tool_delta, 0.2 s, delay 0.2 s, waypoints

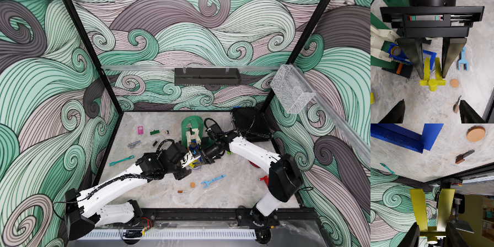R 47 720 344, -76 59 -28, 46 19 -87, 34. L 5 676 315, 47 78 40, 44 18 -88, 67. Camera 887, 0 76 64, 100 0 0

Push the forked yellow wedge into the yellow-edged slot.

R501500500500500500466 L501500504501501500501
